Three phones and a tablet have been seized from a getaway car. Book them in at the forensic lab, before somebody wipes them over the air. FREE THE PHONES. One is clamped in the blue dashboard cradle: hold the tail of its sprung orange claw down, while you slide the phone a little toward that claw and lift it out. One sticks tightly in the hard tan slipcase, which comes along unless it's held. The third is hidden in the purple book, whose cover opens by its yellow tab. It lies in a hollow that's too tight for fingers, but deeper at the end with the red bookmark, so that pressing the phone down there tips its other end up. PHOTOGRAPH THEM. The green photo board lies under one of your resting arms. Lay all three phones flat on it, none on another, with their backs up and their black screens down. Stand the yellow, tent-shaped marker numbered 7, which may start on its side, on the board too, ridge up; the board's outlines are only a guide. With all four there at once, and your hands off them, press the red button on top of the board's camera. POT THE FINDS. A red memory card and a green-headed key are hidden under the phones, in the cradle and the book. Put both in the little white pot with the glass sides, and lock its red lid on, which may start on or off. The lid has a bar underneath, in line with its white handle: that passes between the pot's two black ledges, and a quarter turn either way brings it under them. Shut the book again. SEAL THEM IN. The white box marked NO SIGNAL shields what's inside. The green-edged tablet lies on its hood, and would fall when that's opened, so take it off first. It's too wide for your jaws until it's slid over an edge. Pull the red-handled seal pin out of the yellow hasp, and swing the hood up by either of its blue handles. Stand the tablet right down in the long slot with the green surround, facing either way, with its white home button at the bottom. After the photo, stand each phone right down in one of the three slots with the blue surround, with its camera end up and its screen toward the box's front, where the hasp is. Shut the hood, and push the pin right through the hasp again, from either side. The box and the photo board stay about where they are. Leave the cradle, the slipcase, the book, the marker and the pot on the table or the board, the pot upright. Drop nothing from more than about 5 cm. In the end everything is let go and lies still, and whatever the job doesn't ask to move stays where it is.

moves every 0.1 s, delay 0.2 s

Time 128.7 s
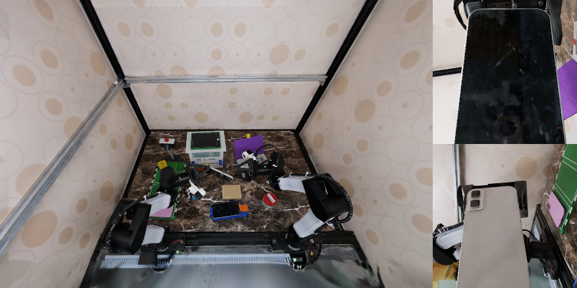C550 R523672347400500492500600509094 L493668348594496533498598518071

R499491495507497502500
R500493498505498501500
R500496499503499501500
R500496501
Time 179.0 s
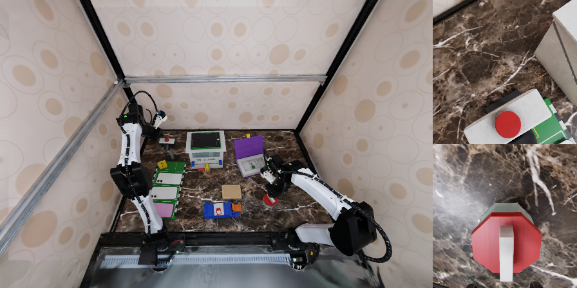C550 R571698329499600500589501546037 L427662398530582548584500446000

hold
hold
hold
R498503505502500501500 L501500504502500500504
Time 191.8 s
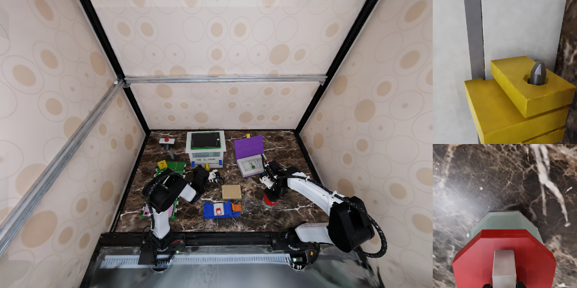C550 R572709328500600499590500544017 L475712378493540591503592460036

R499499502501519501500 L502508499498501501495
R499499502501522501500 L501505500498501500495
R500499501500525500500 L501502500499501500492
R500499501500528500500 L501501500499500500492
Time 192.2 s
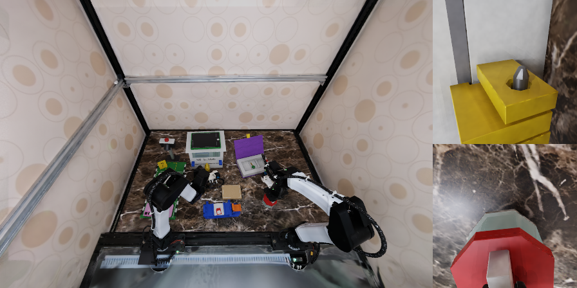C550 R572709328500600499595500531017 L476714378494541591503591459033

R500499501500529500500 L500501500500500500492
R499499502501530501500 L500501500500500500492
R499499502501530501500 L500502499499500501492
R499498502501530501500 L500501499500500500492
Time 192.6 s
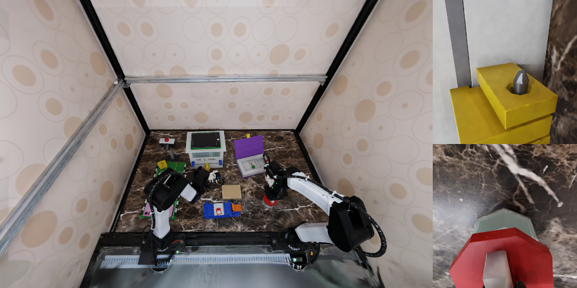C550 R572710328500600499600500506017 L476714379495541591503591459022

R499498501501530501500 L500500499500500500493
R499499501501530501500 L500500499500500500493
R499499502501530501500 L500500500500500500495
R499499501501530501500 L500500500500500500495
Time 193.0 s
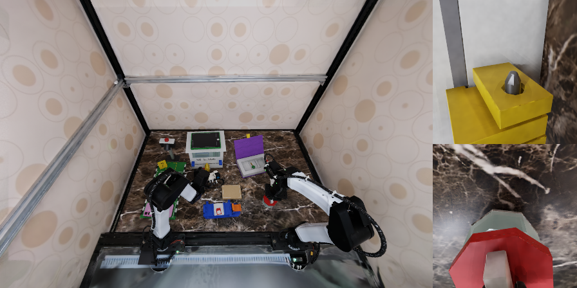C550 R572710328500600499598500478017 L476715378495542591503591458015

R499499501501530501500 L500499500500500500506
R500499501500530501500
R500499501500530501500 L499499500
R500499501501530500500 L497498500
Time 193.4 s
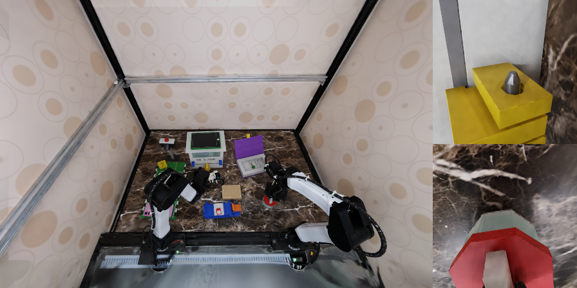C550 R572710328500600500587500451017 L476715378495542591503591458015

R499499502501531500500 L493498500501501499500
R499499502501531500500 L490498500
R500499502501530500500 L485498499
R500499502501530500500 L481497499
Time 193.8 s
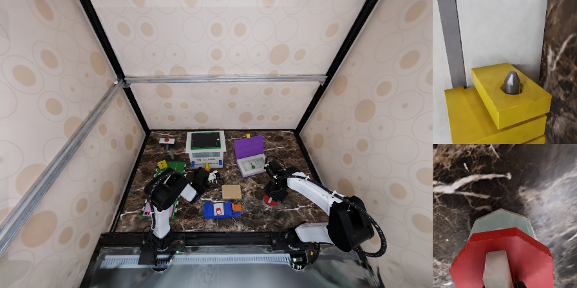C550 R572710328500600500570500429017 L476715378496542591502591458015

R500499502501528500500 L477497498
R500498502501527500500 L473498497
R500499502501521500500 L468501495499496503500
R500499502501516500500 L464503494497494504500
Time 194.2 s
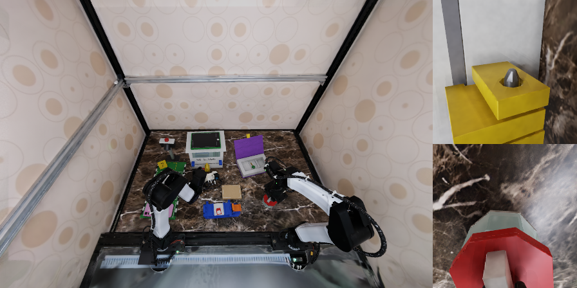C550 R572710329500600500548500412017 L475715379501542591502591458015

R500499502501510500500 L466506489492495504500
R500499502501505500500 L474508485488497503500
R500499502 L479508479483497499500
R500499502 L485509475480498495500
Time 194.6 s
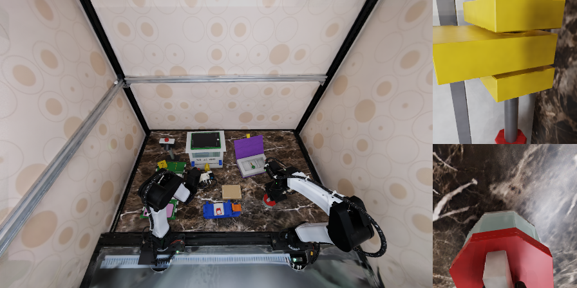C550 R572710329500600500534500406017 L467715378496544590503590456016

R500499502 L492511471477496491500
R500499502 L496514470475493489500
R500499501 L502514470474491488500
L505511469474489488500
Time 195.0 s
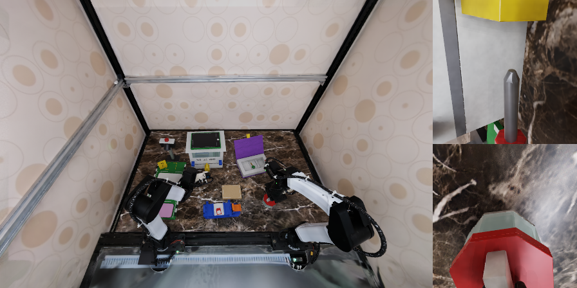C550 R572710329500600500532500405017 L462715373496557582509582443016

L508509466475487489500
L510507464475486489500
L513505463476485490500
L513503463477483490500
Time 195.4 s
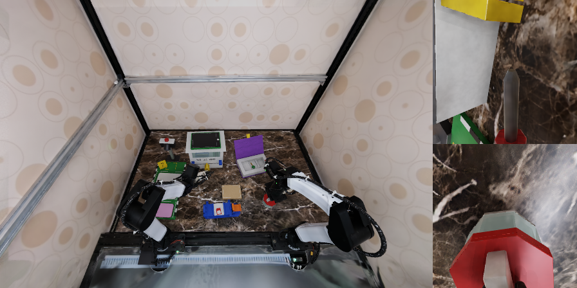C550 R572710329500600500532501405017 L464716368496574568524566429016

L514501463478482491500
L514501463479481491500
L514502463478480492500
L514504463477480494500
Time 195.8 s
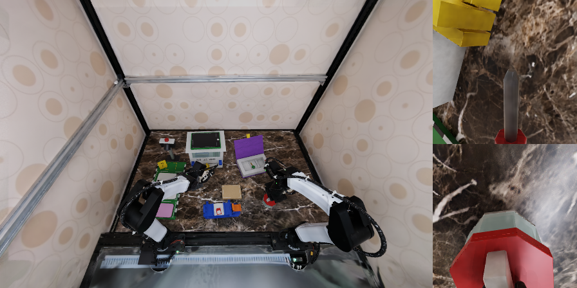C550 R572710329500600500532501405017 L471715361496585553541550424016

L514506463477479495500
L513506462477479496500
L512505463477478497500
L511505464477478498500
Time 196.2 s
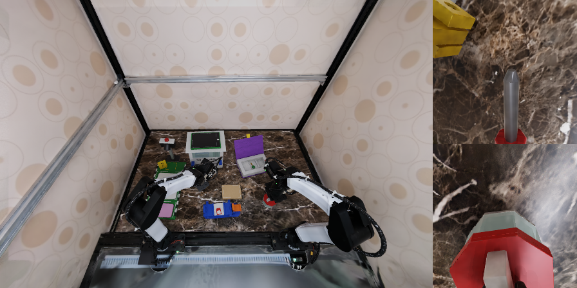C550 R572710329500600501532501405017 L478714355497592538558533426016

L510504466478478498500
L509505465478478499500
L507504467478478500500
L507504468478478501500
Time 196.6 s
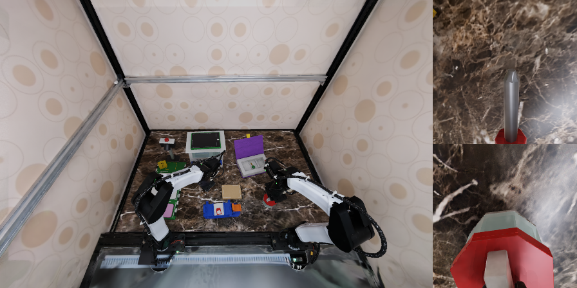C550 R572709329500600501533501405017 L484714350497598522574517435016

L505505471478478502500
L503505472478478503500
L500506477479480503500
L498507481481482503500
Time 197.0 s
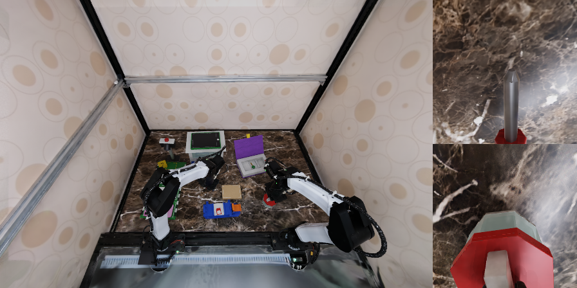C550 R572709329500600501533501405017 L490715346498600506587505450016

L496509485486486503500
L494511489489490503500
L492509489491493504500
L493509490493496504500
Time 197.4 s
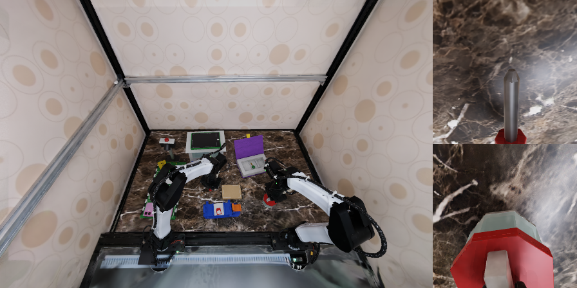C550 R572709329500600501533501405017 L493717345499600495593499464016

L493508491494498503500
L493509492495499503500
L492508491495499503500
L490510488494499504500
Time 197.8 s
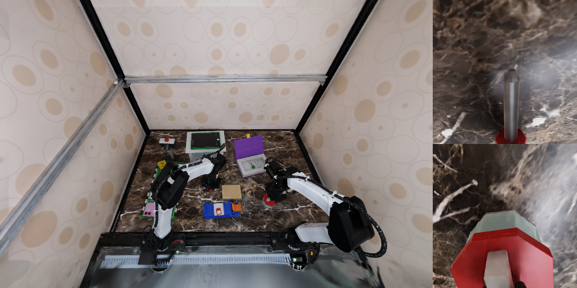C550 R572709329500600501533501405017 L493719345499600494594499467016

L488511486493499505500
L486511483492499506500
L485511482491499506500
L485509481492499506500
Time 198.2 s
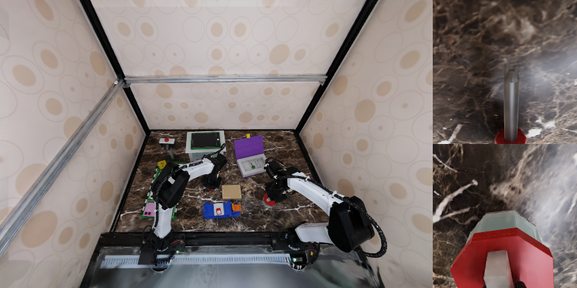C550 R572709329500600501533501405017 L494720347501600495594498467016

L485508482492499506500
L485508482492499506500
L485507482492500506500
L485507482492500506500
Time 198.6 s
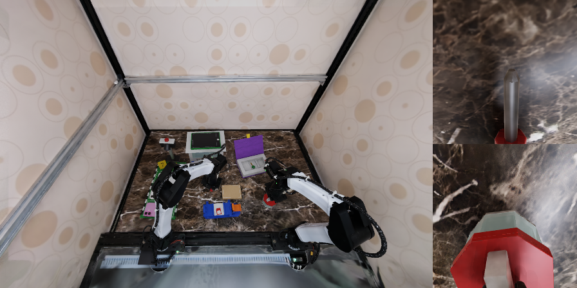C550 R572709329500600501533501405017 L494721346500600495594498467016

L486506483492500505500
L489504487494499504500
L494501492496500502500
L495500494497500502500
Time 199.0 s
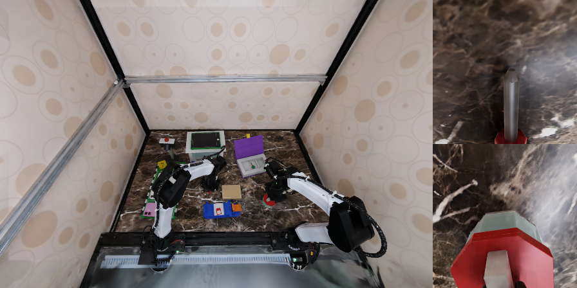C550 R572709329500600501533501405017 L492723344497600491595500468016

L495500494497500502500
L495500495498500502500
L496501495
L497501496
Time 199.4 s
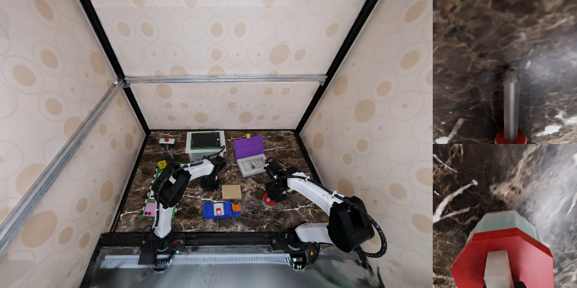C550 R572709329500600501533501405017 L491723343497599490595500468016

L498501498
hold
hold
R500500500500498500500 L499501499500500501521
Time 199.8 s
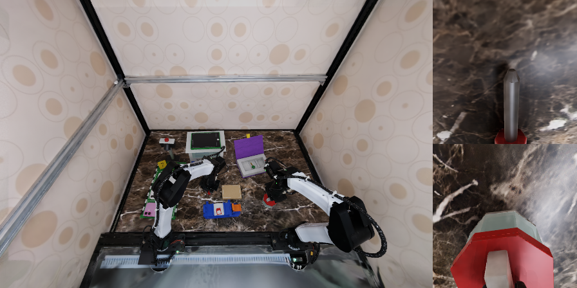C550 R572709329500600501533501405017 L490722342496599488595500468016

R500500500499495500500 L499501499499500501521
R501500500499491501500 L501498500500500500513
R501500499499487501500 L503497502500500499500
R502501498498487500500 L500488501500500501500
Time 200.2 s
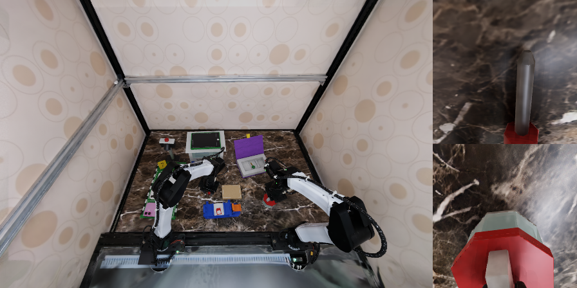C550 R571709329500600501534501406017 L489723340493599486595502468035

R502501498498488500500 L498479501500500502500
R502501498498492500500 L500465506503500503500
R502501498498496500500 L506452513508500503500
R502501498 L509451517511500501500
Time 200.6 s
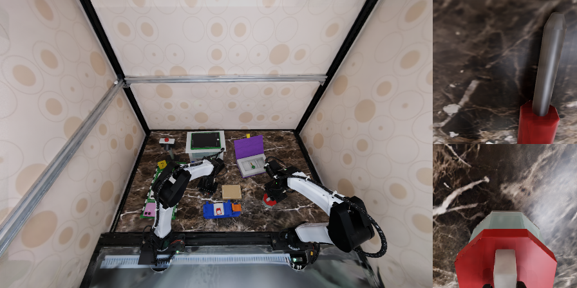C550 R571709329500600501545501411017 L486721337489598481595504468036

R502501498 L510447519515500501500
R502501498 L512445518518500502500
R502502498 L514444521520500502500
R501502498 L515443523522501501500
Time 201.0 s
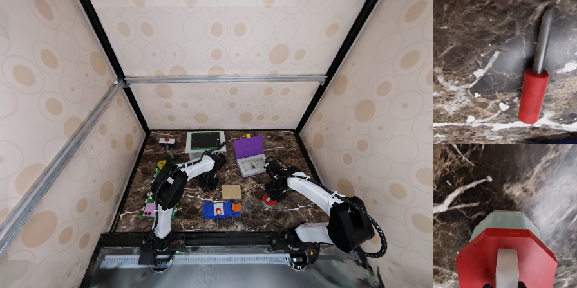C550 R571709329500600501547501412017 L487711340485598485594510469036

R500501498 L513442525522500501500
L513442525523500501500
R499501499499500501494 L514441527524500501500
R499501499500500501494 L514442528525501501500
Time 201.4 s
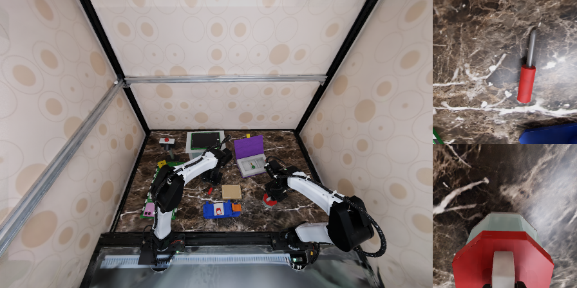C550 R572709329500600500547500412017 L490699345481598500593518469036

R499501500500500501492 L513443529524501500500
R499500500500500500493 L513446532525500500540
R499500500500500500495 L513449535525500500540
R499500500500500500495 L513458533523500500540
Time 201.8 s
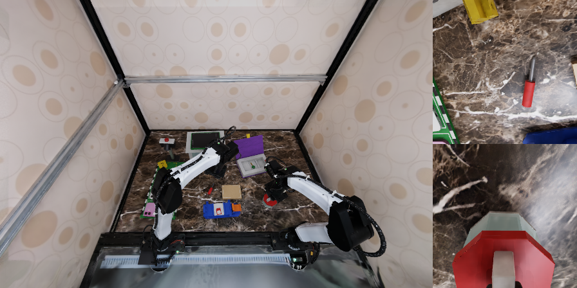C550 R572709329500600500547500412012 L494684351479596518593525472045

R500500500500500500504 L513461536523500499520
R500500499 L514460539525500498510
L514464535522500497500
L514463540524500496500
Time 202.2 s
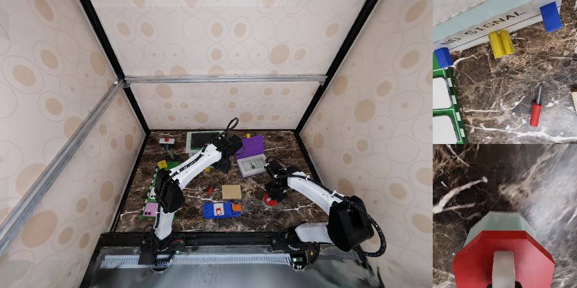C550 R572709329500600500547500412012 L496675359477592533592531476094

R500499498 L514463546526500496500
R500499498499500500500 L513467542524501496500
R501496498 L513465548525500494500
R501494497 L511464553527499493500
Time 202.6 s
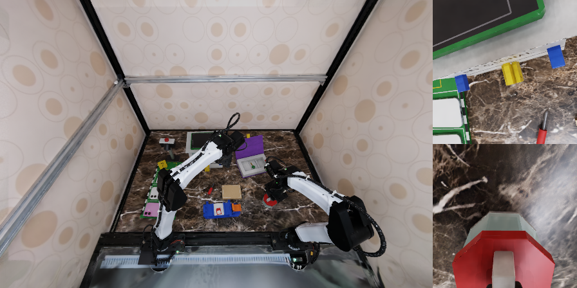C550 R572709329500600500547500412012 L497669366476586545591535480094

R501494498 L509466548524499493500
R501491499499500499500 L508467550525498492500
R501488499 L508467553526498492500
R501486499 L507471559527498491500
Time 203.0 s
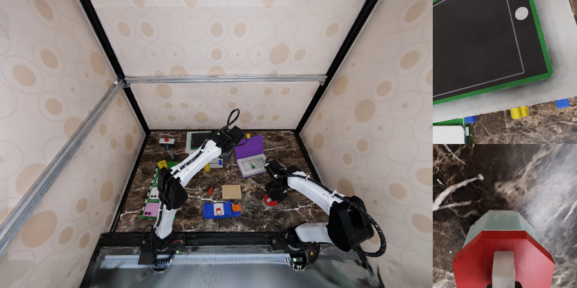C550 R572709328500600498547499412012 L498666376478579556592536485094

R501485499 L504475561526497492500
R501485499 L503480560524496492500
R501485500 L504480558524496491500
R501489500 L505478545520497492500
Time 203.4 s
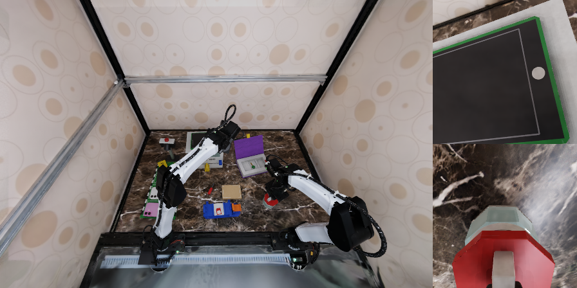C550 R572705328500600497547498412012 L497665389479572567594534492094

R501492500502501500500 L505479541518497492500
R501494501 L506477538517497491500
R501495502 L505477538517496491500
R501496502 L505474533516497491500
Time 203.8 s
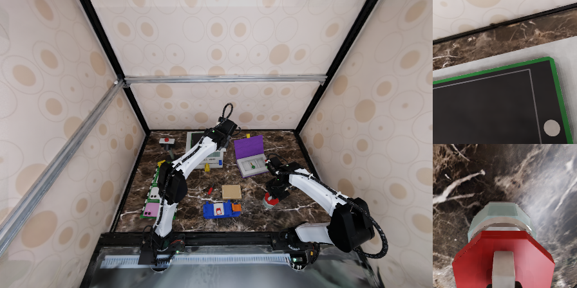C550 R572703328500600497547498412012 L496668399479567571595532497094

R500496502 L506470530516497491500
R500496502 L507466528516497491500
R500496502 L508466528516497491500
R501497502 L507468527515497491500
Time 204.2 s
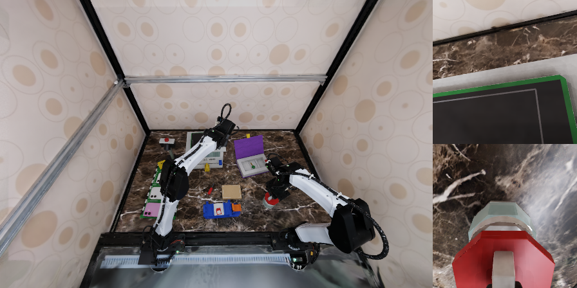C550 R572703328500600498547498412012 L495671404478566572595531500094

R501498502 L506470526515497491500
L505468523514497491500
L505468522514497492500
L505469521514497492500
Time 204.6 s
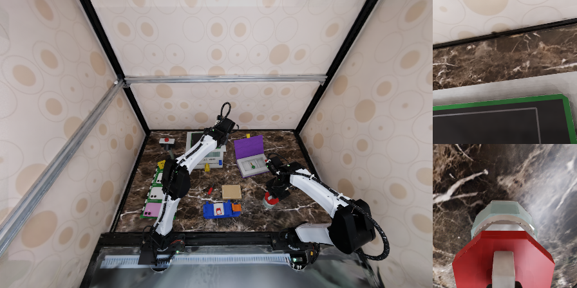C550 R572702328500600499547499412012 L495672407478565573595530502094

L506470519513498492500
L506469517513498492500
L506469517513498493500
L506469517513498493500
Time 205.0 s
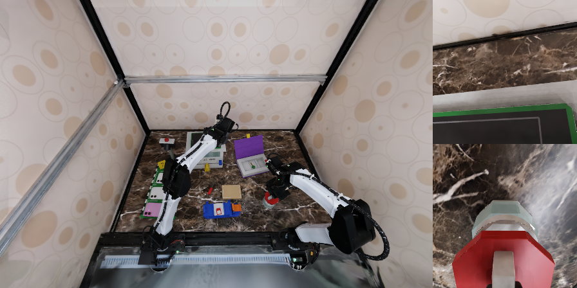C550 R572702329500600499547499412012 L495672409478565573596529503094

L506469517513498493500
L506469516513498493500
L505471514512498493500
L503478511510498495500
L502485508507499496500
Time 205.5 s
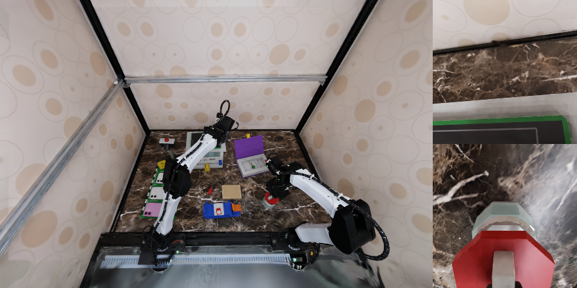C550 R572702329500600499547499412012 L496669410479562576596527505094

L501491504504499498500
L501494502
L500496500
hold
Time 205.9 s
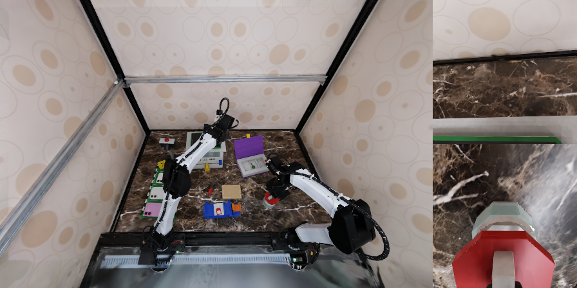C550 R572702329500600499547499412012 L496665413480558579597523508094

L500502499
L500502498
L500502498
L500502498
L500502498
L500502499
L500502499
L500502499
L500502499
R501499501500498501500 L501502500500501499500
R503498501500497501500 L502502502502501499500
R511497507500495501500 L503509502
R518496512500494502500 L504512502502501498500
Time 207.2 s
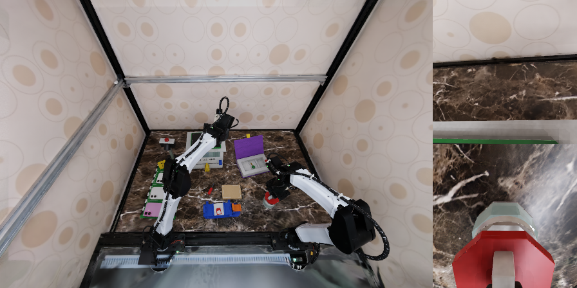C550 R572702329500600499547499412012 L497664413480557580597522508094

R526498518500494502500 L503511501502501498500
R529501521500493502500 L503508500503501498500
R530507523500493502500 L502504500503501498500
R530510526501492502500 L501504498
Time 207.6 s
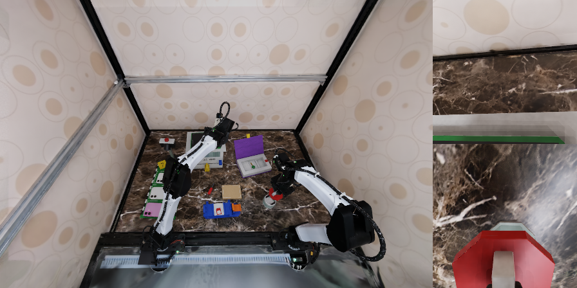C550 R579700334499600501547501412012 L497672414479558579597524508094

R529515527502492502500 L500505497
R528518527502493503500 L500507496499501501500
R527521524502494503500 L500507496498501501500
R525523523502495503500 L500507496497501502500
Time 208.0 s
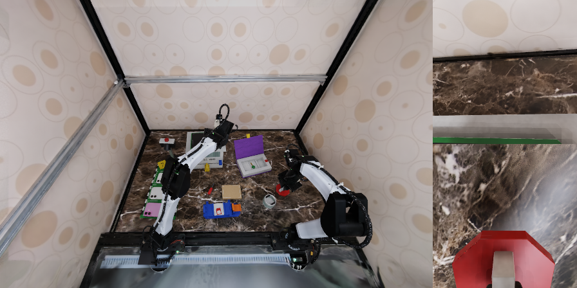C550 R591703340500600500548500412012 L497673414481556581597521509094

R518522519502495502500 L499506496497502502500
R513521515502496502500 L499506496497502502500
R506519511502497502500 L497506496498502501500
R503519506501498502500 L495505497498502501500
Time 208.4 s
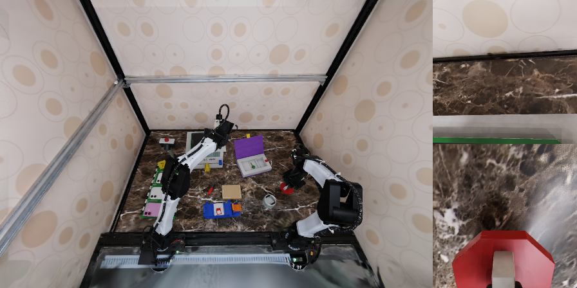C550 R599710346499600500549500413012 L497673414481556581597521509094

R499519500499498503500 L491505496498502501500
R498520496498498503500 L487504494497502502500
R497518492497499503500 L481504491497502502500
R496515491497499503500 L478504490497502502500
